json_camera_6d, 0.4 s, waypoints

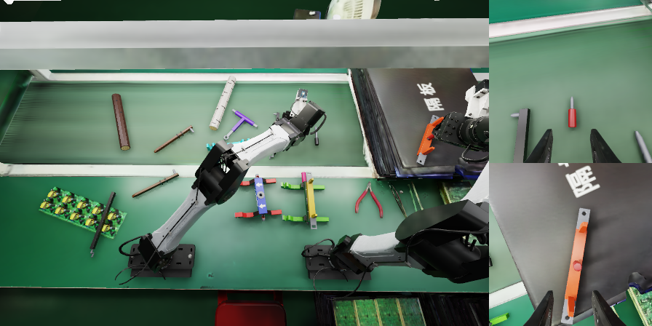R 522 -77 583, 20 -8 98, 93 33 -17, 40. L 194 -174 848, 18 -45 87, 98 19 -10, 38. Camera 773, -2 -38 -92
{"right": {"position": [0.522, -0.077, 0.583], "rotation": [0.307, -0.941, -0.142, 0.929, 0.329, -0.168], "gripper": 0.040}, "left": {"position": [0.194, -0.174, 0.848], "rotation": [0.122, -0.869, -0.479, 0.975, 0.195, -0.104], "gripper": 0.038}}

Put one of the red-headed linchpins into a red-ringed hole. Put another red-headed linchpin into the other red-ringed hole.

{"right": {"position": [0.532, -0.081, 0.589], "rotation": [0.308, -0.941, -0.142, 0.932, 0.328, -0.155], "gripper": 0.040}, "left": {"position": [0.193, -0.174, 0.849], "rotation": [0.122, -0.871, -0.475, 0.975, 0.194, -0.104], "gripper": 0.039}}
